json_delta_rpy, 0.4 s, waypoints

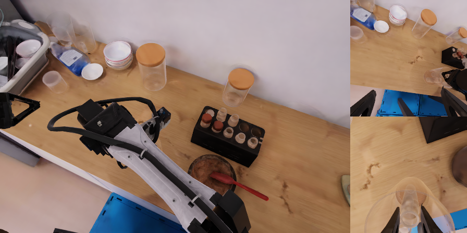R 299 127 133, 33 -17 -93, -55 -83 -5, 28. L 278 385 310, 65 -27 -71, -5 -95 31, 92. Camera 102 9 703, 47 9 -88, 19 -98 0

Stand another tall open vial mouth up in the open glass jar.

{"right": {"position": {"x": 6.5, "y": -2.8, "z": -21.7}, "rotation": {"roll": -1.2, "pitch": 2.7, "yaw": -0.2}, "grip": 0.19}}
